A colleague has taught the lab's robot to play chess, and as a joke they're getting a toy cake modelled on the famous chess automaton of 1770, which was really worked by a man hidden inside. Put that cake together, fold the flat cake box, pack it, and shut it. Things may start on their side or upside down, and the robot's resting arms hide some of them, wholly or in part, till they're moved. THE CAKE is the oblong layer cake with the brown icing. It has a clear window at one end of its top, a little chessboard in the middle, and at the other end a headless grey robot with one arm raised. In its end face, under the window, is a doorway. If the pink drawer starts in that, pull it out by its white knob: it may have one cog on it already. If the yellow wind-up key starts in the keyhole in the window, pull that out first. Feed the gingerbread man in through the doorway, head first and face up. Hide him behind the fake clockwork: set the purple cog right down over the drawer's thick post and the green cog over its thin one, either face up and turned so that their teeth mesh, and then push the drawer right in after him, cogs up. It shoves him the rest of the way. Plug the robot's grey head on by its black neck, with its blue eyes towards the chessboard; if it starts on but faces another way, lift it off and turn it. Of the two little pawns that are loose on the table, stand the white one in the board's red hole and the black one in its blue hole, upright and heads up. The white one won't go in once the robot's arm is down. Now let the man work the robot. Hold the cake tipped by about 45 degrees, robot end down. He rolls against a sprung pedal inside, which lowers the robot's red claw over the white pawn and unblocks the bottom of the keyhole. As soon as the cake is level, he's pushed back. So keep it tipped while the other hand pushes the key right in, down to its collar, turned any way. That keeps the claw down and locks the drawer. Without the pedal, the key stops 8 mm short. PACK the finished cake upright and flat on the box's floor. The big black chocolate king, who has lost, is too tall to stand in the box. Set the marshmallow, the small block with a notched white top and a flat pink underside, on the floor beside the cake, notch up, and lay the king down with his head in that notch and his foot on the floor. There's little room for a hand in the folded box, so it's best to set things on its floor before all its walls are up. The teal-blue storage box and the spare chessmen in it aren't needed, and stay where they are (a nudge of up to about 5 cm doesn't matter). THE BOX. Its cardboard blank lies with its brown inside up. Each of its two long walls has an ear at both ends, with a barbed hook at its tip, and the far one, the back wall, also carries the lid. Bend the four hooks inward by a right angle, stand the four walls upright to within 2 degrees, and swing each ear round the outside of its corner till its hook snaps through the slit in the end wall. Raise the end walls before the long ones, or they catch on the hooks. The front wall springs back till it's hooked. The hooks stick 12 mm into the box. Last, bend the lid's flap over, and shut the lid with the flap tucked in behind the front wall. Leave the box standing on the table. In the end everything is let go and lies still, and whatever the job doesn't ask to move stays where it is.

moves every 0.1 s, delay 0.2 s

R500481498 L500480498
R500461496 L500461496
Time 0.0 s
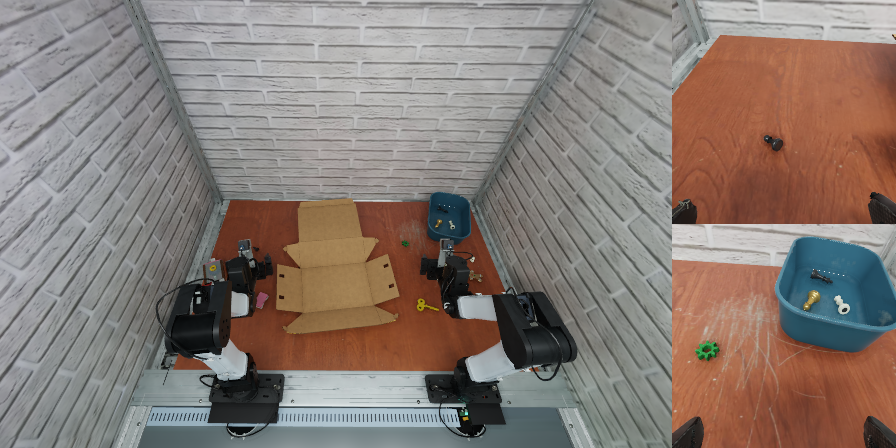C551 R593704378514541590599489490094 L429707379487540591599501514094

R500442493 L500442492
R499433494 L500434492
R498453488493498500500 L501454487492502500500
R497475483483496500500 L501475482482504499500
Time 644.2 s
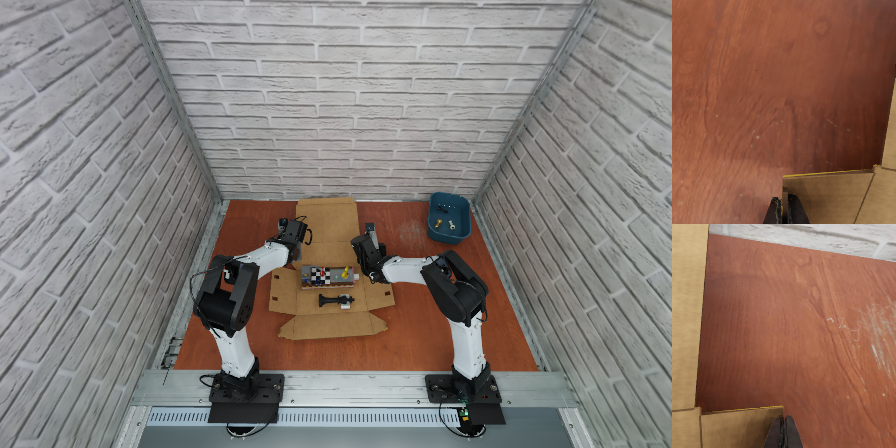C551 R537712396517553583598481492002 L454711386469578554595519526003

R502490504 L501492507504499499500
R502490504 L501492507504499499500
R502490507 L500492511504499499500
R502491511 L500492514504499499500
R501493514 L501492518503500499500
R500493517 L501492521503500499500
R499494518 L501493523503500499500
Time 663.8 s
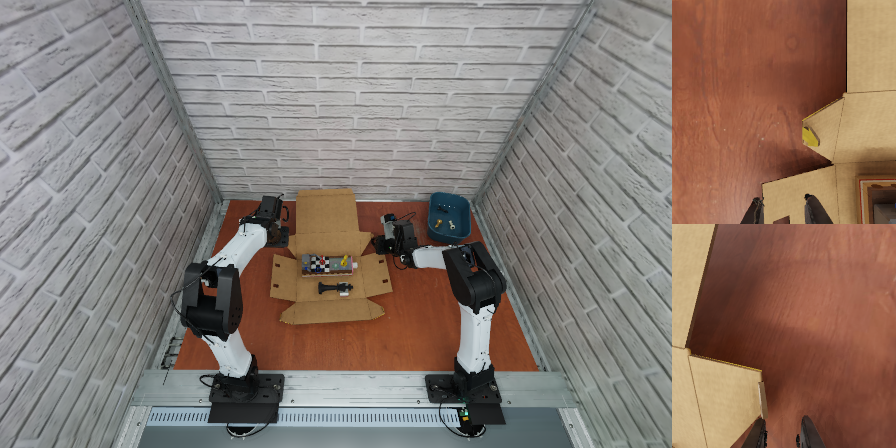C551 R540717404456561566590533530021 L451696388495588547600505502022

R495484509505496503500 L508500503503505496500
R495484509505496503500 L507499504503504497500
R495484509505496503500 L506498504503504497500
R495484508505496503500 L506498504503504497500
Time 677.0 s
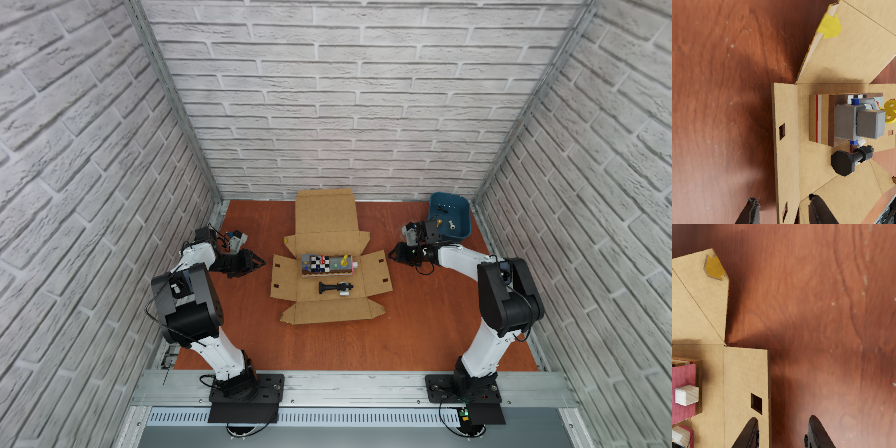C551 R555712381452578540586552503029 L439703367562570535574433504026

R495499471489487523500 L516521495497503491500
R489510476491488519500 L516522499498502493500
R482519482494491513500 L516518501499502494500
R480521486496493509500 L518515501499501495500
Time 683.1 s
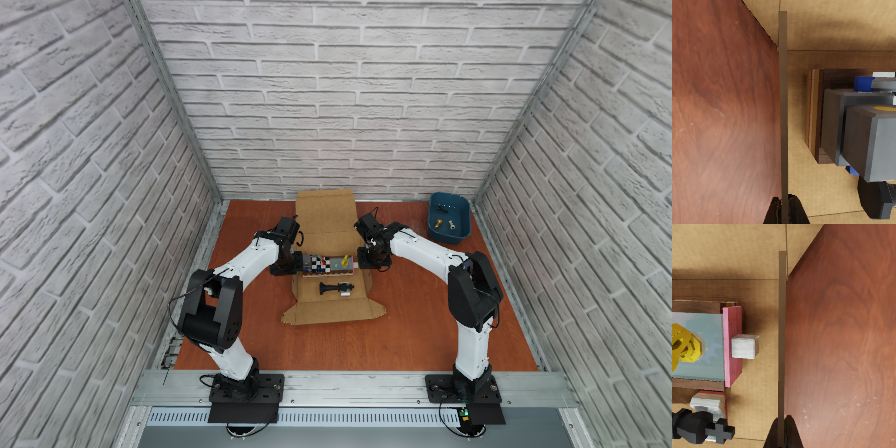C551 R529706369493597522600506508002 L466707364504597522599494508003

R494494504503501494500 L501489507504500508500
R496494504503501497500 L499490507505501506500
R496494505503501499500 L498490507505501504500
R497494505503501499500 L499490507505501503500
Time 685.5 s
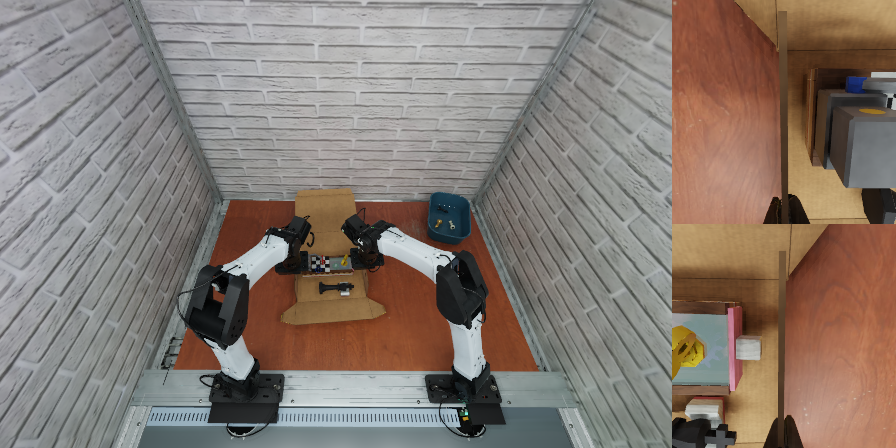C551 R527706369502597524600496508002 L468706364495597522600503508003

R499497503 L499494505503501501500
R500497503 L499495504503501501500
R500498503 L499495504503501501500
R500498502 L499496504503501500500
R500498502 L499495504503501500500
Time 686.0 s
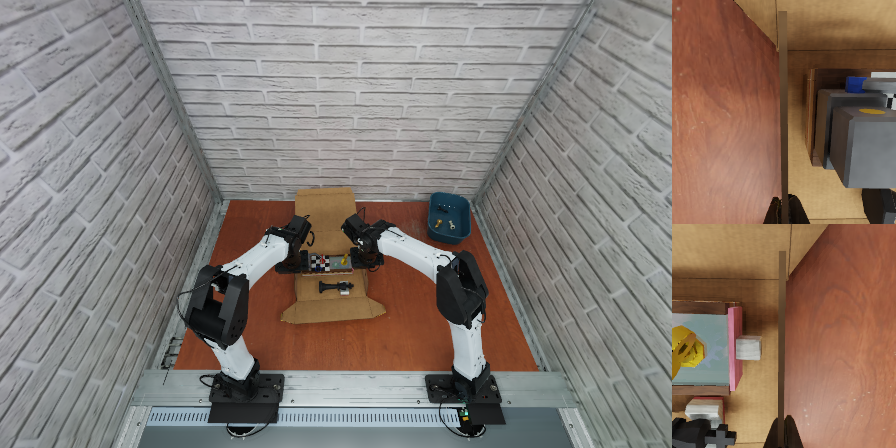C551 R527706369502597524600496508002 L467706364495597523600503508003

R500500502 L499498504503501500500
R500502502 L499500504503501500500
R500504502 L499502504503501500500
R500507502 L499504504
R500507502 L499504503
R500507501 L499505502
R500507500500500501517 L500505501501501500517
R500507499500500501517 L500505500501501500517
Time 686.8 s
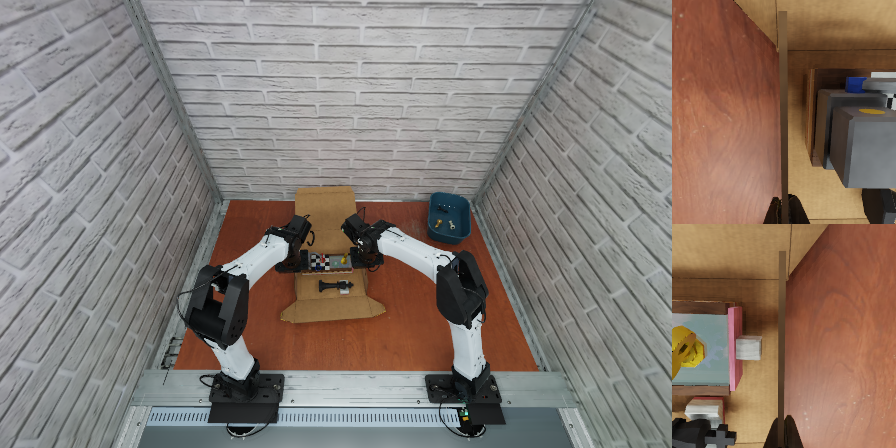C551 R527705370502597526600496508002 L467706365495597524600503508003

R501507497499500500511 L499505499501500500511
R504509493497500499500 L496506497
R504509492496500499500 L495506496499497500500
R504509492496500499500 L495507495498497499500
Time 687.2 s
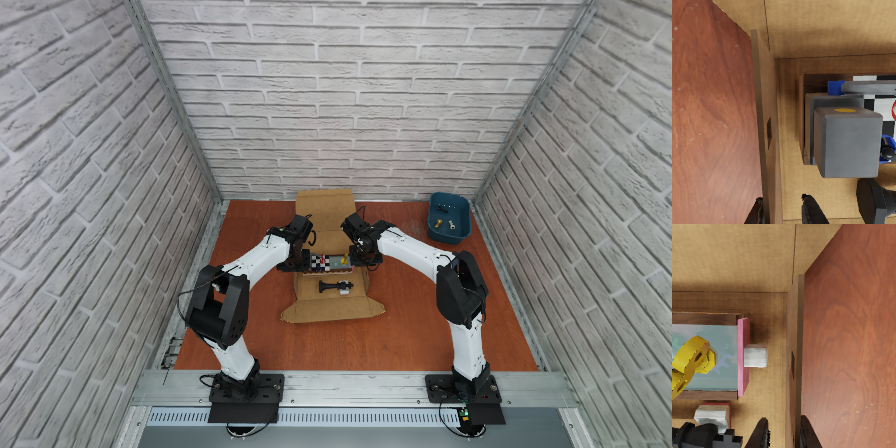C551 R526705372501596529600497507018 L469705366495596527600504505018

R504509491496500499500 L495507495498497499500
R504509491496500499500 L495507495498497499500
R504509491496500499500 L495507495498497499500
R504509491495499499500 L495507495498497499500
R504509491495499499500 L495507495498497499500
R504509491495499499500 L496507495498497499500
R504509491496499499500 L497506495
R504509491495499499500 L498503496
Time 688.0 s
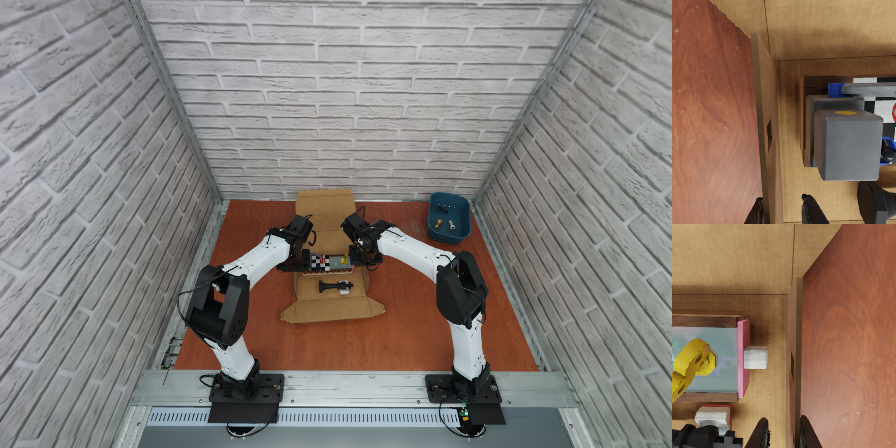C551 R526705372501596529600497507018 L468706366495596527600504505019

R504509491496499499500 L498502497
R504509491496499499500 L498502497
R504509491495499499500 L498502497
R504509491496499499500 L498502497
R504509491496499499500 L498502497
R504509491495499499500 L498502497
R504509491495499499500 L499502497
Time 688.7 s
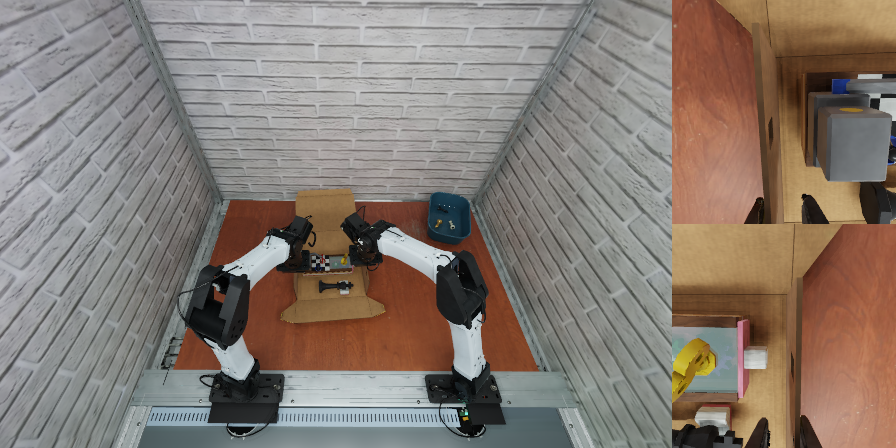C551 R526705372501596529600497507018 L468706366495596526600504505019

R504509491496499499500 L500501498
R504509491496499499500
R504509491496499499500
R504509491496499499500
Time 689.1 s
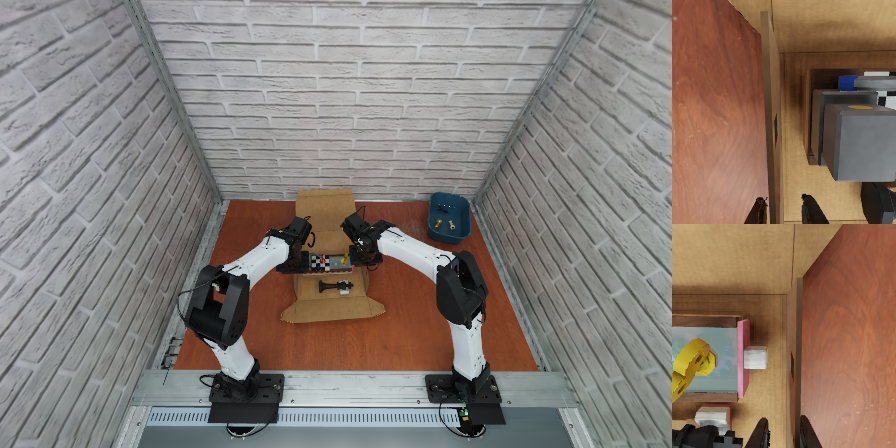C551 R526705372501596529600497507018 L468707365495597525600503507019

R504509491495499499500
R503507492496499499500
R502504495
R502503495
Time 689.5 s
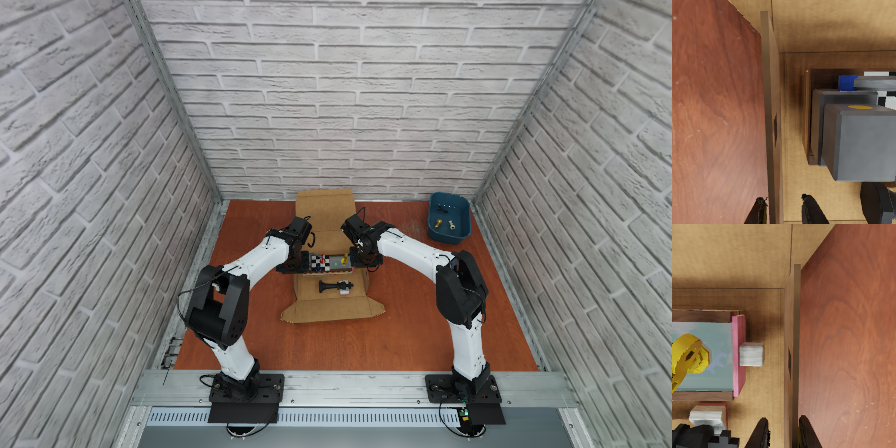C551 R527706371501596528600497507018 L468707365495597525600503507019

R502503495
R502504495
R502504495
R502504495
R502503495
R502504495
R502503495
R502503496
R502502496
R502502496
R502491496 L499489499
R502480496 L499479499
R501470497 L500469501
R498463500 L501462505
R488472507502500501500 L500465511503500495500
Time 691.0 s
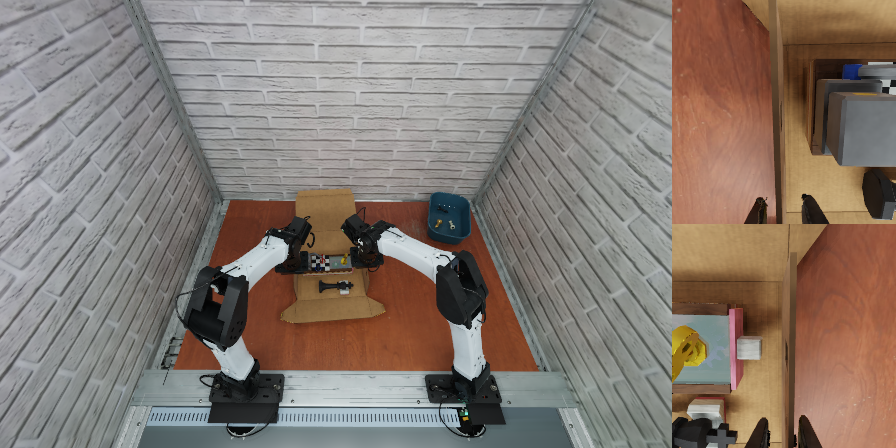C551 R527705371502596526600496507018 L467705364495597524600504507019

R478483513504500500500 L497472515502499492500
R481497509 L497483512501500493500
R477510509504500497500 L498489518502500490505
R475514511507501497500 L500494522503501488505
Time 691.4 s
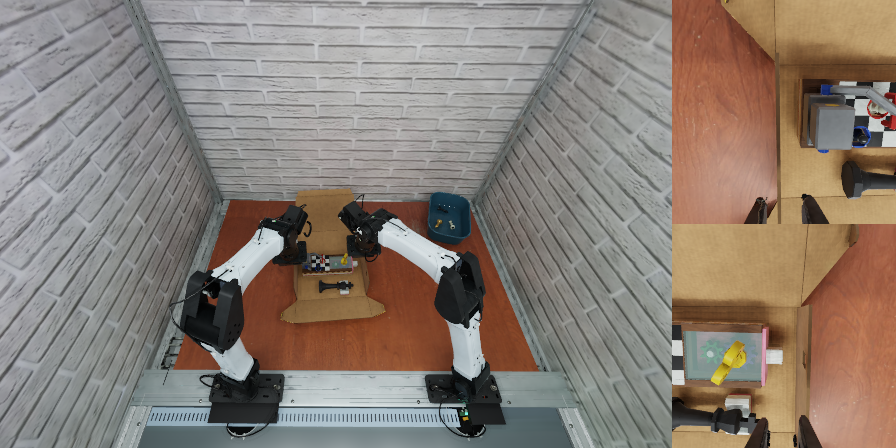C551 R522694375498595532600500508018 L467695367499596527600499509019

R469510518511501499500 L500494527504501486500
R461509519517501502495 L500495537506500483500
R459509518522502503495 L503498543507501480500
R468506516519502503495 L505501537506502483500
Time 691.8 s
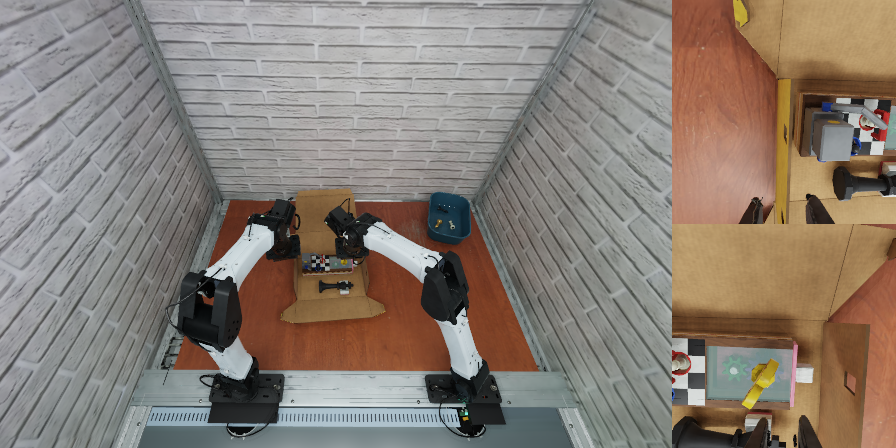C551 R513699377500593537600497509017 L464693371508596528598488513023

R473511508521503503493 L505502539507502482506
R477514503524503503494 L505500543508502479506
R487513493523503503500 L503501550509501476506
R490496488523502506500 L501502553510500475500
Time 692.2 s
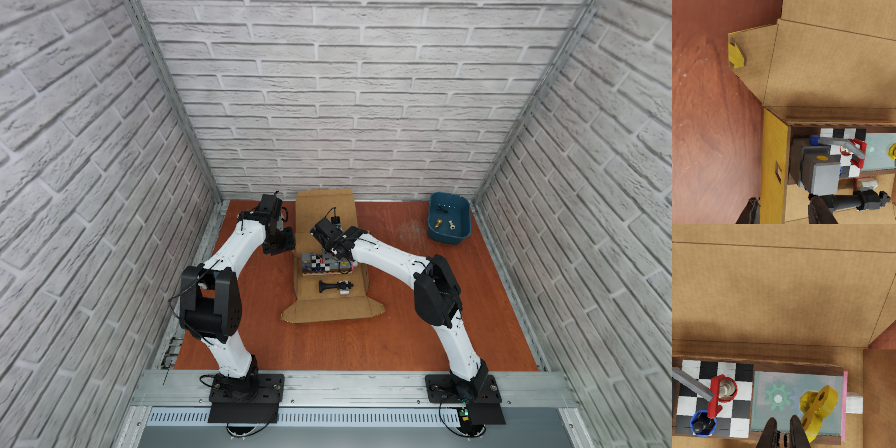C551 R503704378498585552599496510007 L463694379524592531594471515027

R491481497521503510495 L503502552511501474500
R494481504516504510495 L505500552511501473500
R494491510512504509500 L504498553511500473500
R496501509508504506500 L502498553512499473500
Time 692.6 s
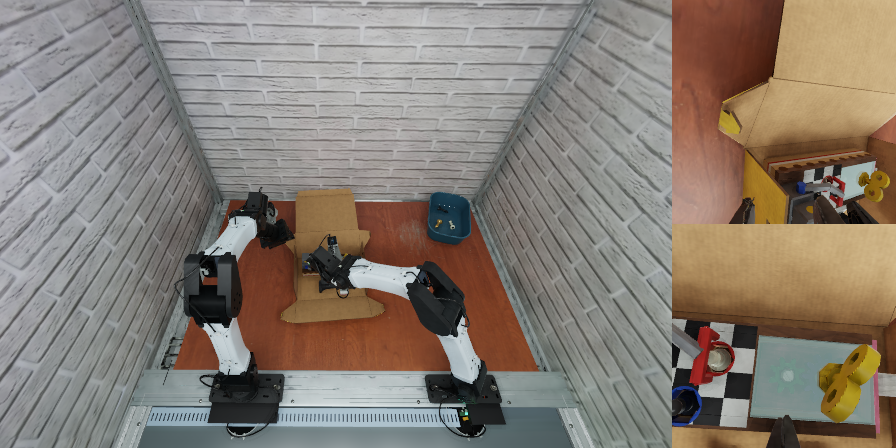C551 R502712371498577563599493511000 L461697391542583536585449516031

R498503506506503505500 L502500552512499473500
R499505505505502504505 L501501551512499472500
R502510502504502503500 L500502552512500472500
R504513500502502501500 L499501550512500474500
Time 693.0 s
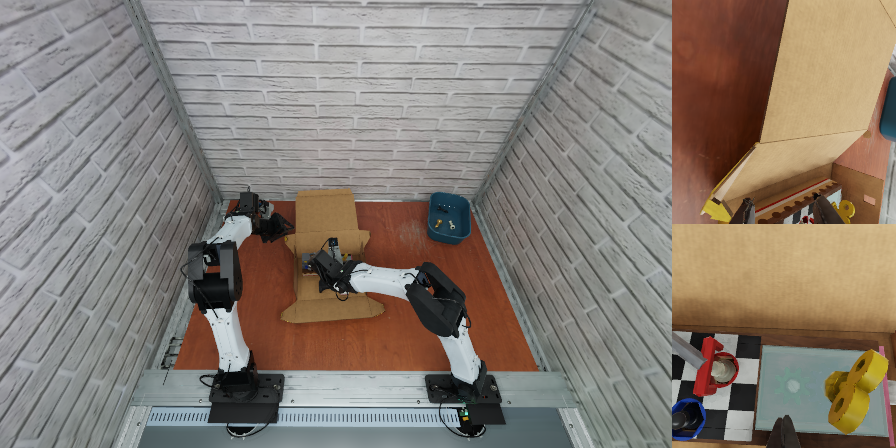C551 R501713372496573568600497509000 L460699404559568543569429517031

R506513498 L500497539511500480500
R507516496 L501497533510501483500
R509519495 L501497529510501485500
R510521494497500498500 L500502528510501486500
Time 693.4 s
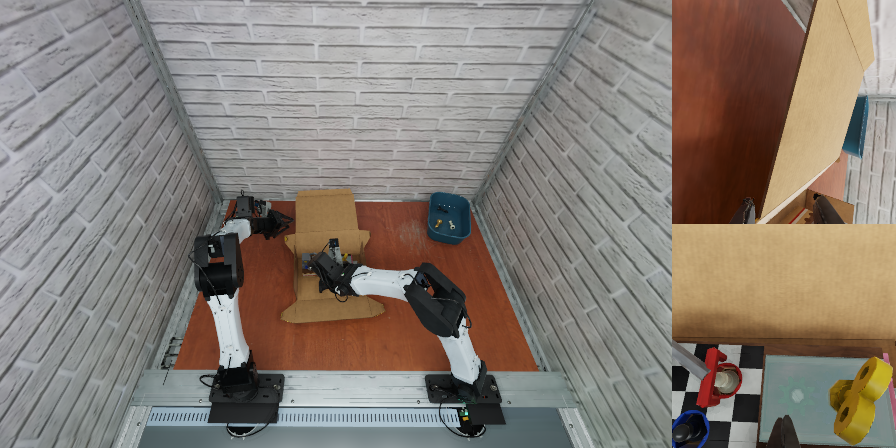C551 R500713373494569572600500507000 L459703416571550549549414515031

R510522493496500497500 L498504521507501489500
R510523492495500496500 L498506515506501493500
R511525492494500495500 L499504512506501496500
R511526491494500495500 L499506511506502497500
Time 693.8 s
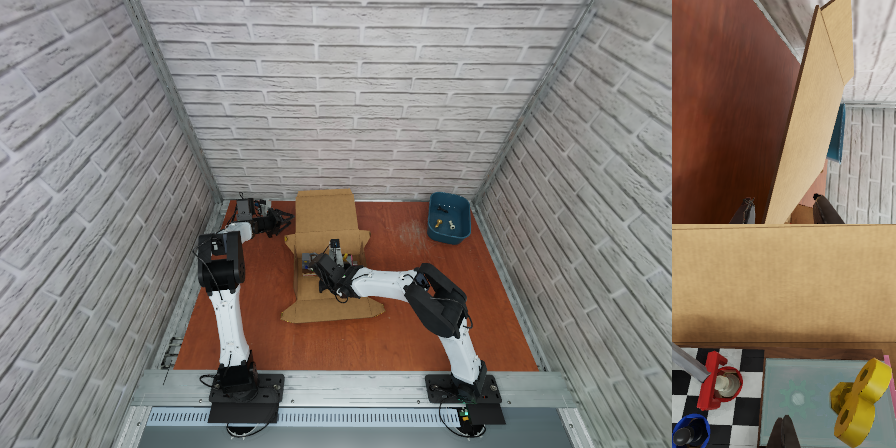C551 R500713374493567574600502507000 L460705420575541552540409513031

R512527491494499495500 L499511509505502498500
R512529491494499495500 L499515508504502498500
R513530490493499494500 L498515508504502498500
R513530490492499494500 L499512507504502498500
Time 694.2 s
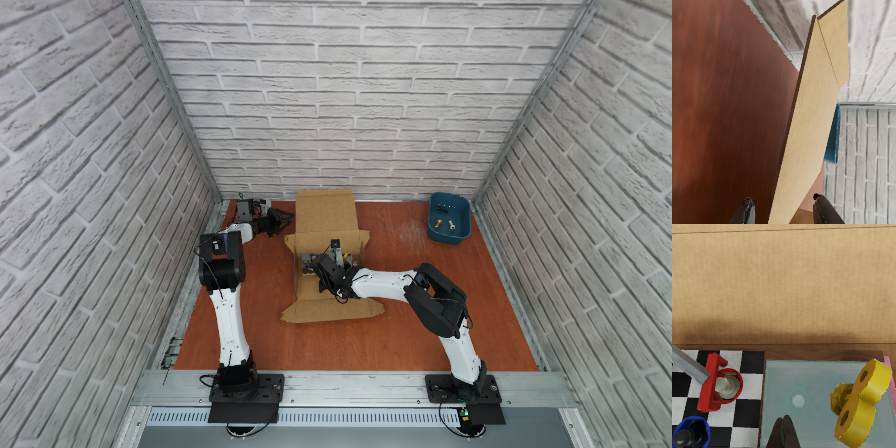C551 R500713374493566575600504507000 L460706422576538553538408511031

R513530489492499493500 L498509507504501499500
R513530489492499493500 L498506506504501499500
R513530489492499493500 L498506506503501499500
R514530489492499493500 L498507505503501499500
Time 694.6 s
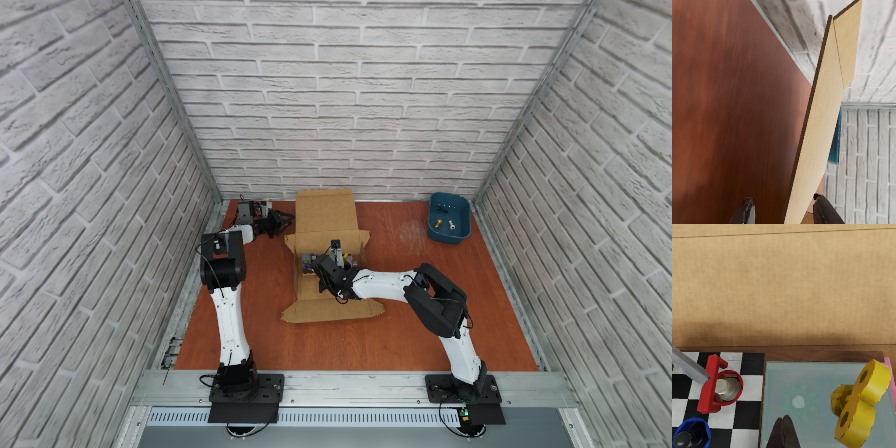C551 R500713374492565576600504506000 L460707422576538553538408511031

R514530489492499493500 L498507505503502499500
R514530489491499492500 L498507505503502499500
R514530489491499492500 L499507505503502499500
R514530489491499492500 L499507505503501499500
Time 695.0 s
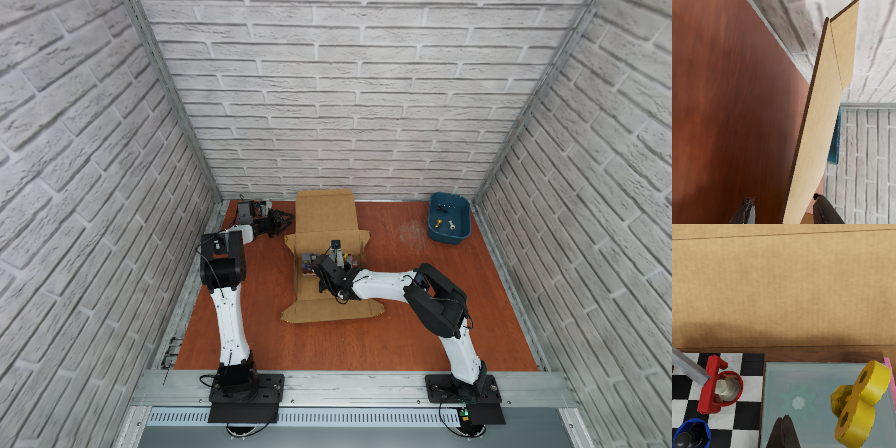C551 R500713374492564576600505506000 L460707422576537553538408510031

R514530489491499492500 L498507505503501499500
R514530489491499492500 L498507505503501499500
R514530489491499492500 L499508504503502499500
R514530489491499492500 L499508504
R514530489491499492500 L499508504
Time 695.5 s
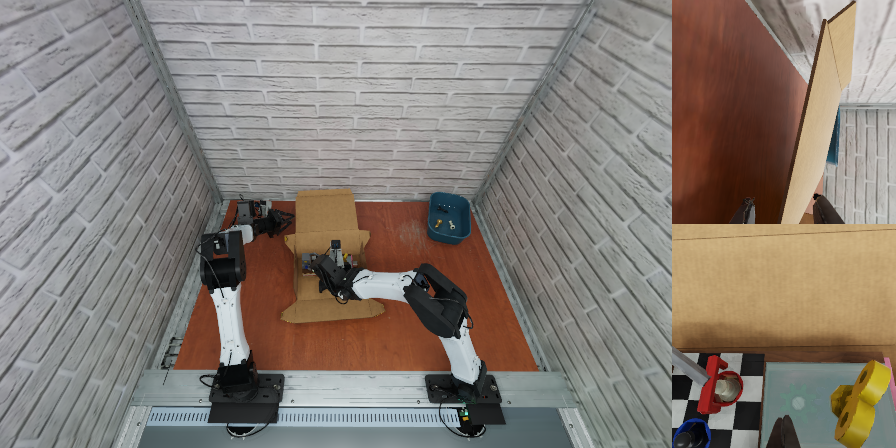C551 R500713374492564576600505506000 L460707422576537553538408510031

R514530489491499492500 L499508504
R514530489491499492500 L499508504
R514530489491499492500 L498506504
R514530489491499492500 L498502504
R514530489491499492500 L499496504503500501500
R514530489491499492500 L500494503503500501500
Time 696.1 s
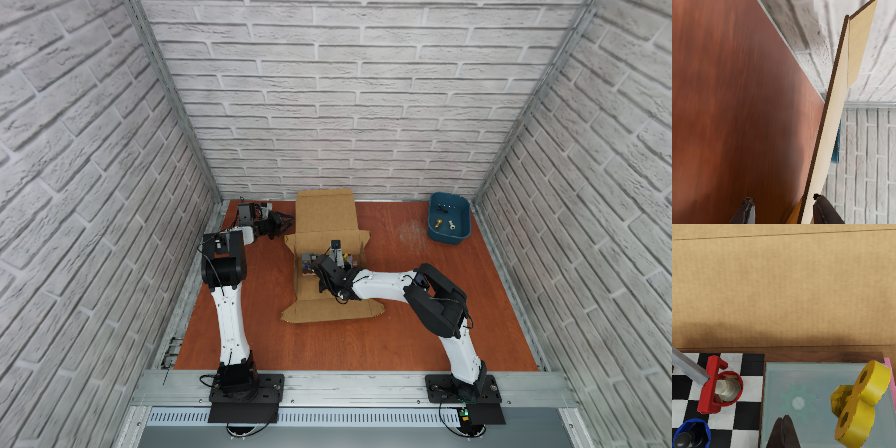C551 R500713374492564576600505506000 L459710422577536552536407510031

R514530489491499492500 L500495503
R514530489491499492500 L500496503
R514530489491499492500 L500496503
R514530489491499492500 L500496502
R514530489491499492500 L500496502
R514530489491499492500 L500496503
R514530489491499492500 L507495502
R514530489491499492500 L513494501503501502500
R514530489491499492500 L518493501503501502500
R514530489491499492500 L522493500503500502500
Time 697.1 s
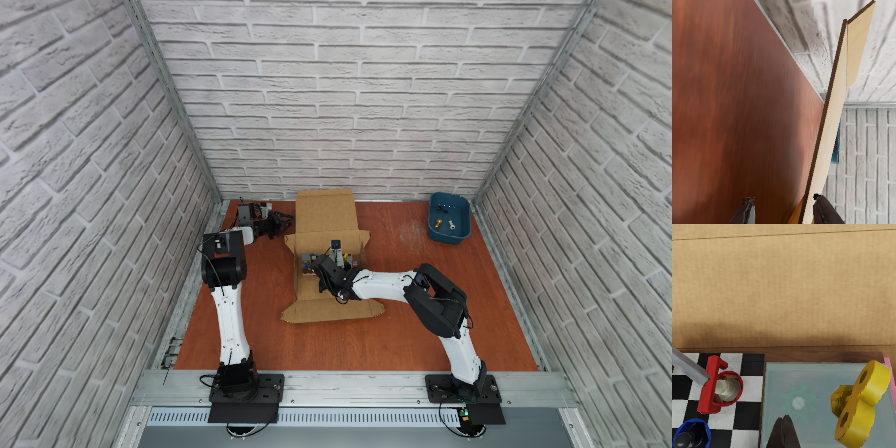C551 R500713374492564576600505506000 L459710423577536553537407509031

R514530489491499492500 L524493499503500502500
R514530489491499492500 L523492498503499503500
R514530489491499492500 L515482496507500505500
R514530489491499492500 L508473493511501508500
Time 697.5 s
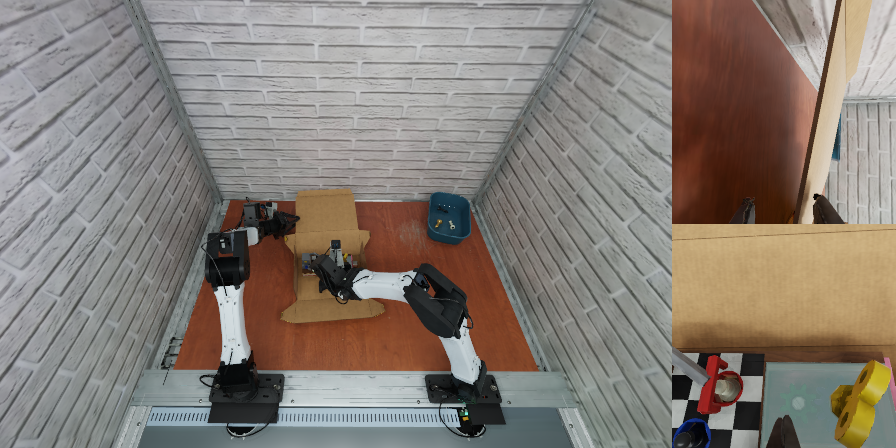C551 R500713374492564576600505506000 L465710422578535551537407507031

R514530489491499492500 L503464490516503510500
R514530489491499492500 L502458488519504512500
R514530489491499492500 L503461485520505513500
R514530489491499492500 L504464482521506514500
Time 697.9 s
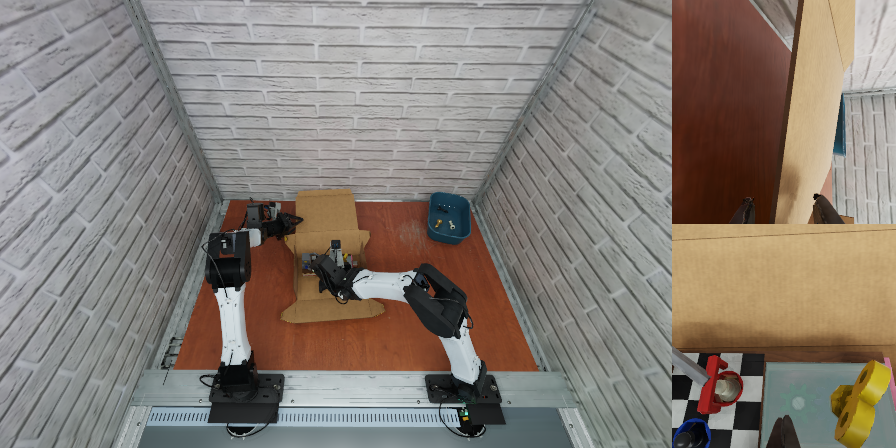C551 R500713374492564576600505506000 L468708420578536551542409500031

R514530489491499492500 L506462480523508514500
R512529489491499493500 L507461478523510514500
R512529489491499493500 L508462476524511515500
R512529489491499493500 L509462474524511515500
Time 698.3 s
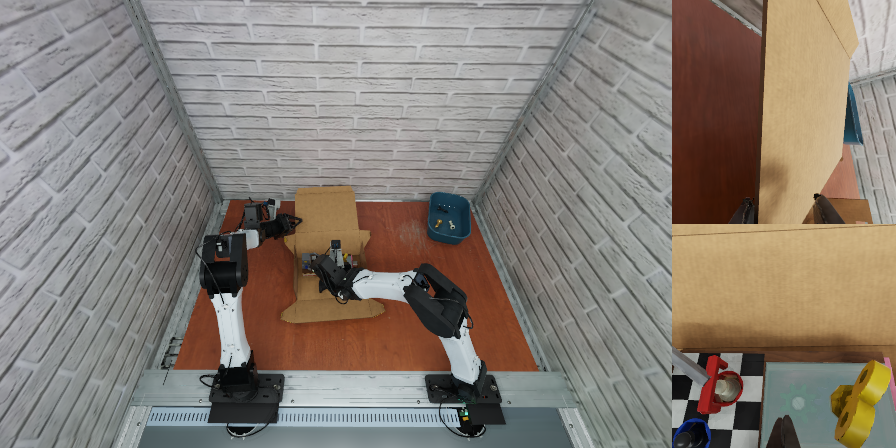C551 R500713374492564576600505506000 L467703415576537554553416484032

R512529488491498493500 L509463472525511515500
R511529488491498493500 L510465471525512514500
R511529488491498493500 L510468471525512514500
R511529488491498493500 L511470470525512514500
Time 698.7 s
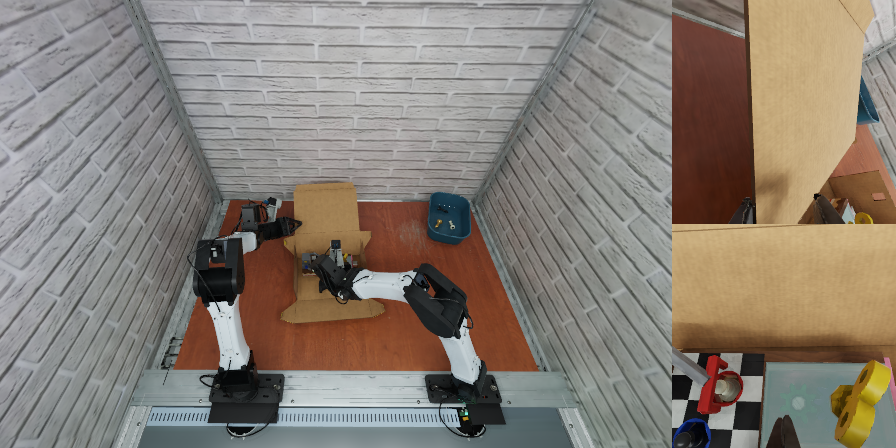C551 R500713374492564576600505506000 L467699409575538554561429465032

R511529488491498493500 L511472470525513514500
R511529488491499493500 L512475471524512513500
R511529488491498493500 L512478477519511509500
R512529488491498493500 L513480479516510507500
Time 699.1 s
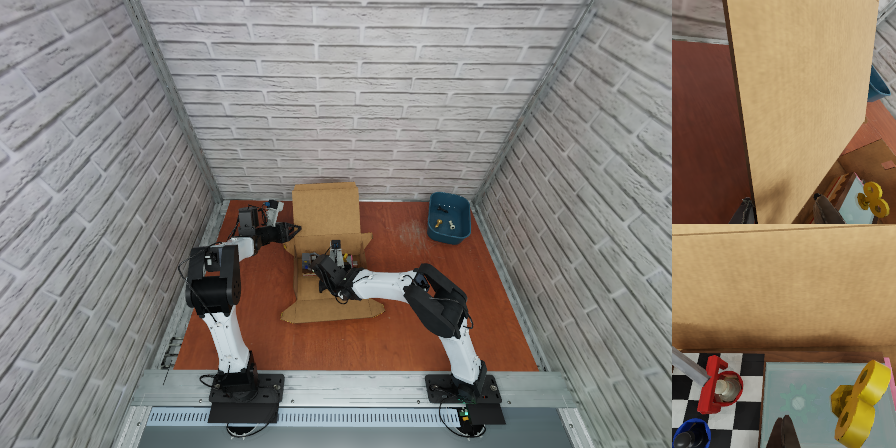C551 R500713374492564576600505506000 L468695401574538555567449446032

R512529489491499493500 L515482480513509505500
R511529488491498493500 L516483479512508504500
R511529488491498493500 L516483482509507502500
R511529488491498493500 L516485483508507502500
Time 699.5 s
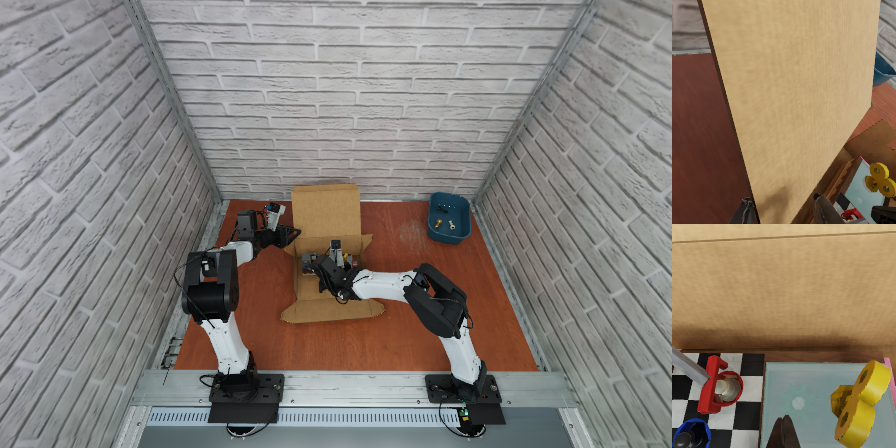C551 R500713374492564576600505506000 L468694398573538556568458440032

R511529488491498493500 L517486482508508502500
R511529488491498493500 L518486480508508502500
R511529488491498493500 L519487479507508502500
R511529488491498493500 L519487480506508501500
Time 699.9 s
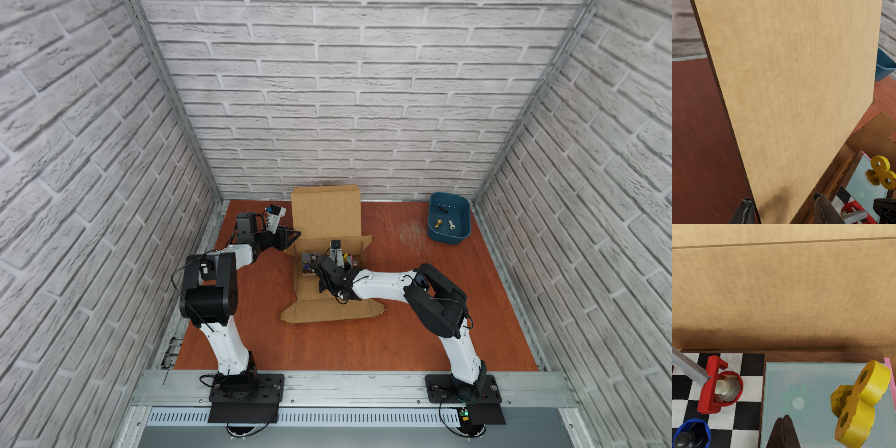C551 R500713374492564576600505506000 L468694396573537557568464437032

R511529488491498493500 L519488483505508500500
R511529488491498493500 L519488484504508499500
R511529488491498493500 L519488485503508499500
R511529488491498493500 L519488485503508499500
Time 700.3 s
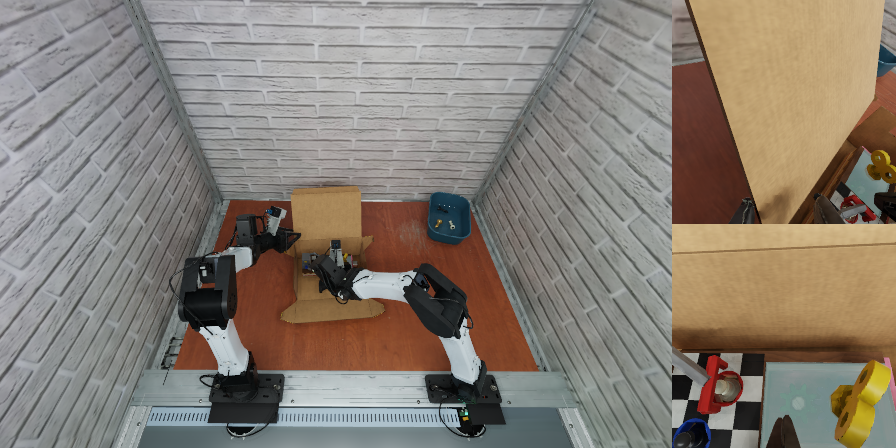C551 R500713374492564576600505506000 L468694395572537558569467435032

R511529488491498493500 L519488485503508499500
R511529488491498493500 L519488485502507499500
R511529488491498493500 L519488485502507499500
R511529488491498493500 L519488485502507499500
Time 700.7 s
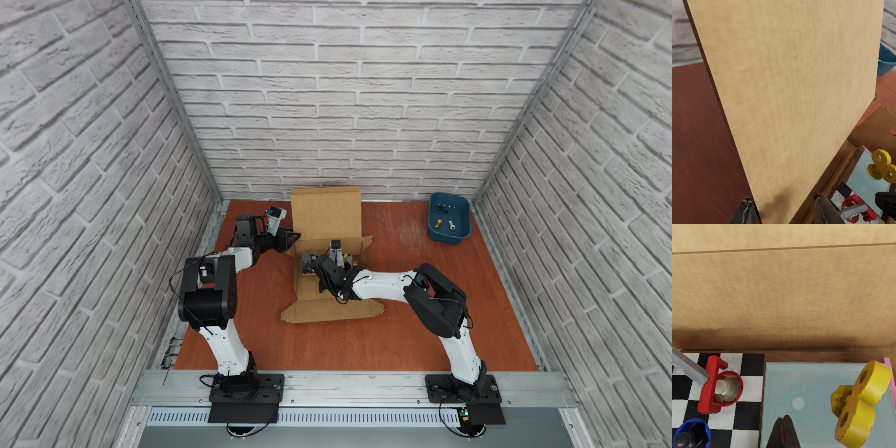C551 R500713374492564576600505506000 L468694395572537559569468435032

R511529488491498493500 L519488485502507499500
R511529488491498493500 L519488485502508499500
R511529488491498493500 L519488485502508498500
R511529488491498493500 L519488485502508498500
R511529488491498493500 L519488485502507498500
R511529488491498493500 L519488485502508498500
R511529488491498493500 L519488485502508498500
R511529488491498493500 L519488485502508498500
R511529488491498493500 L519488485502508498500
R512529488491499493500 L519488485502508498500
R511529488491498493500 L518488486502507498500
R511529488491498493500 L517489488502507498500
R511529488491498493500 L516490490502507498500
R511529488491498493500 L515490491502507498500
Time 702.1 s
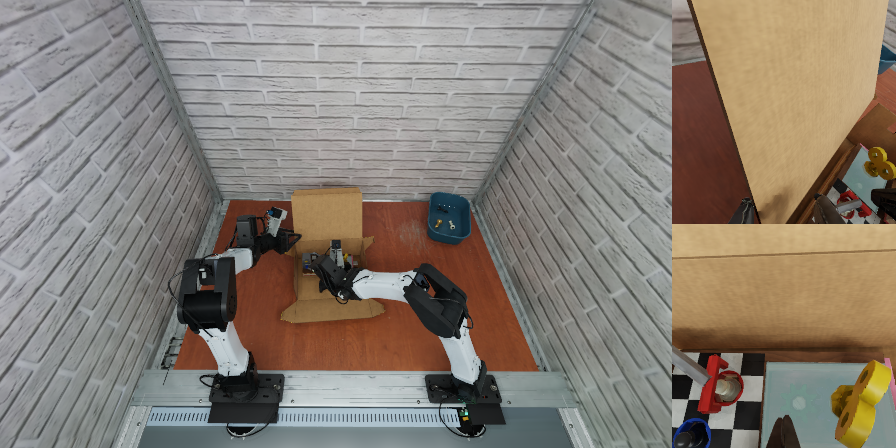C551 R500713374493564576600504506000 L468693393572537558569468435032

R511529488491498493500 L515490491502507498500
R510529488491498493500 L508493497501504499500
R511529488491498493500 L501496503501501499500
R511529488491498493500 L491495502
R511529489491498493500 L481494500500500500500
R511529488491498493500 L471492497
R511529488491498493500 L463490495
R510529488491498493500 L466490505494496497500
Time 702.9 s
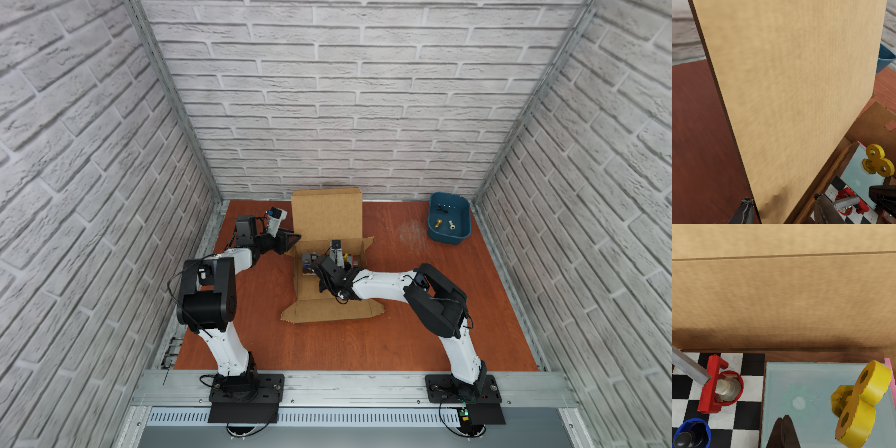C551 R500713374493564576600504506000 L467693392574537557567468433032

R511529488491498493500 L475490514489494494500
R511529488491498493500 L485492522483492491495
R511529488491498493500 L489502526477491489495
R511529488491498493500 L489513528471489487490
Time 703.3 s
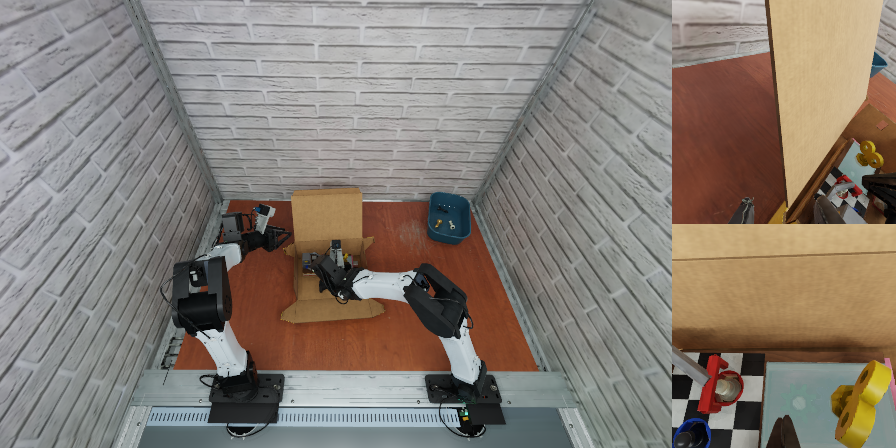C551 R500713374493564576600504506000 L460688393575536556566463435031

R511529489491498493500 L490517528469488487491
R511529488491498493500 L491515527469488486490
R511529488491498493500 L492513527470488487494
R510529488491498493500 L491512528470488487493
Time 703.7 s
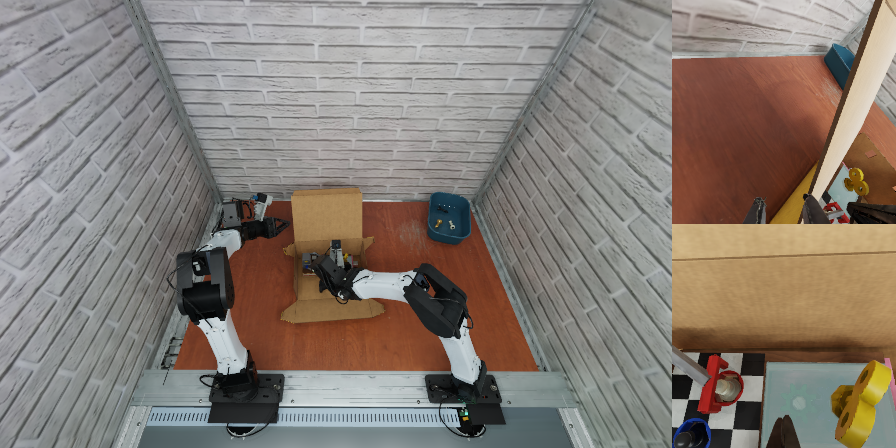C551 R500713374493564576600504506000 L460686402576538553564443448018

R511529488491498493500 L491513528469488487495
R511529488491498493500 L491514519475490490500
R511529488491498493500 L491516516477491491500
R511529488491498493500 L491516515478491492500
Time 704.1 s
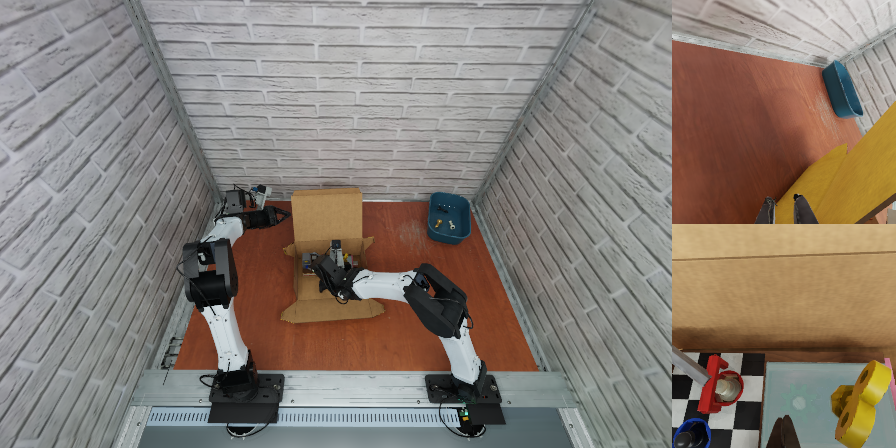C551 R500713374493564576600504506000 L460685410578539549559426467010

R511529488491498493500 L490514519479491492500
R511529488491498493500 L490514514483493495500
R511529488491498493500 L491515512484493495495
R511529488491498493500 L491515511485493496495
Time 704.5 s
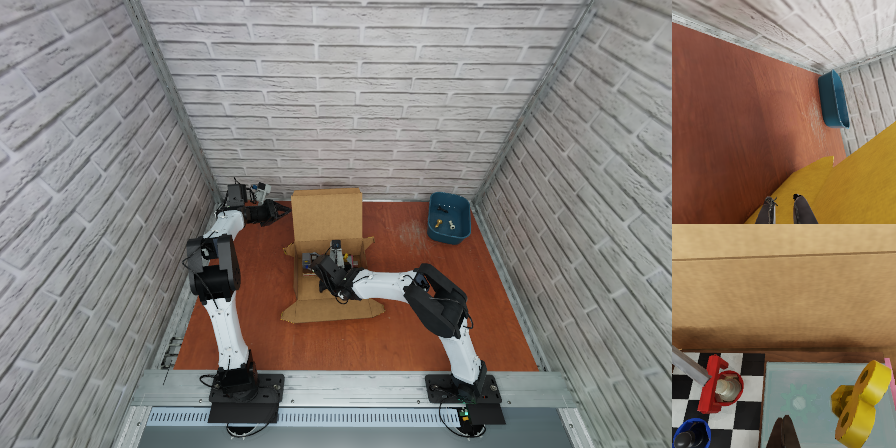C551 R500713374493564576600504506000 L460685415579540546553417483009

R511529488491498493500 L491515513486493496500
R511529488491498493500 L490515513486493496500
R511529489491498493500 L490515514486493496500
R511529488491498493500 L490515513487494497500
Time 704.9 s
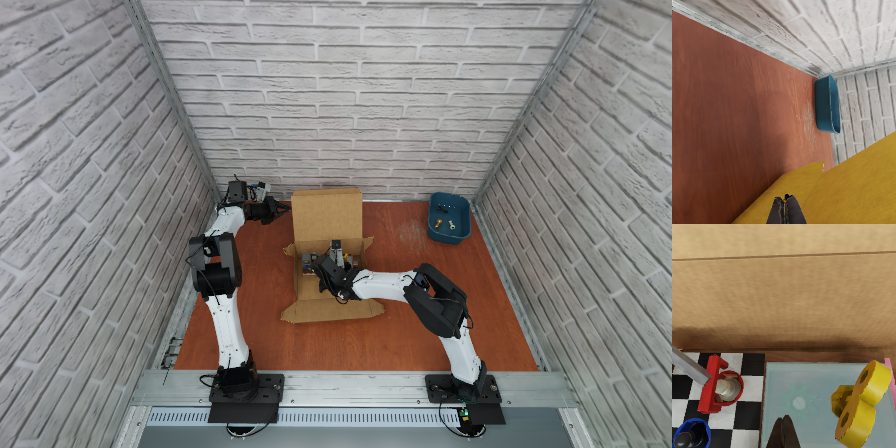C551 R500713374493564576600504506000 L460685417580541544549413491000

R511529488491498493500 L490516509489495498500
R510529488491498493500 L490516506491495499500
R511529488491498493500 L490517504493495500500
R511529488491498493500 L490516505494496501500
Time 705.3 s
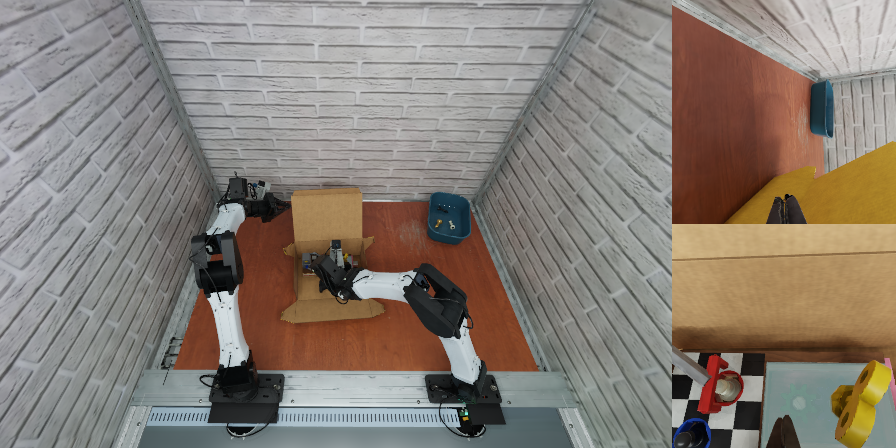C551 R500713374493564576600504506000 L460685419581541543546411498000

R511529489491498493500 L490516505495496501500
R511529489491498493500 L490516505495496501500
R511529488491498493500 L490516506495496501500
R510529488491498493500 L490516506495496501500
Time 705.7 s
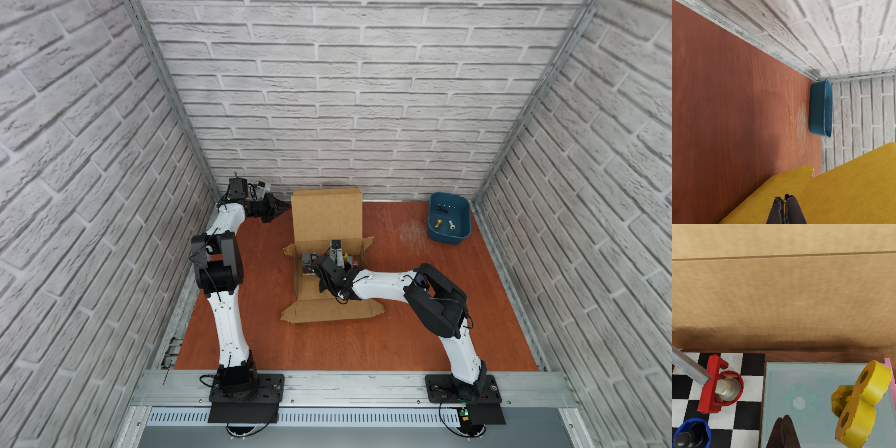C551 R500713374493564576600504506000 L460685419581541543545411499000

R510529488491498493500 L490516506495496501500
R511529488491498493500 L490516506495496501500
R511529488491498493500 L490516506495496501500
R511529488491498493500 L490514505496496502500
R511529488491498493500 L492509504497497502500
R511529488491498493500 L493503503499497502500
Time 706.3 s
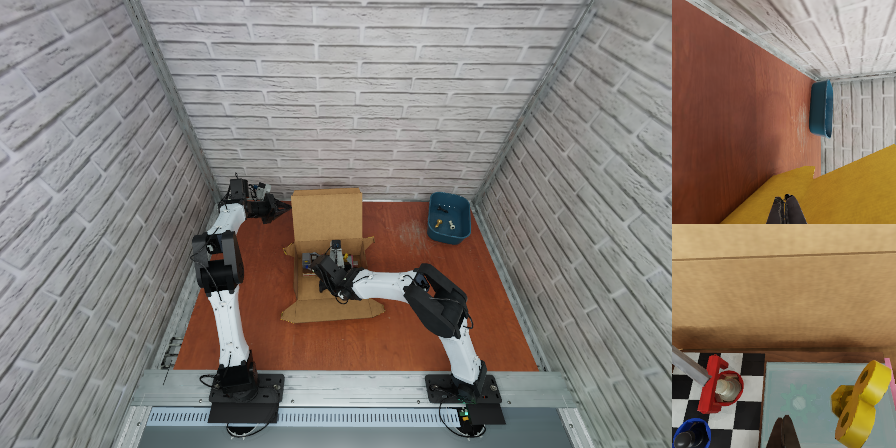C551 R500713374493564576600504506000 L460687419581541542545411502000

R511529488491498493500 L494501503500497502500
R511529488491498493500 L494501503500497502500
R511529488491498493500 L494501503501498502500
R511529488491498493500 L494501503501498503500
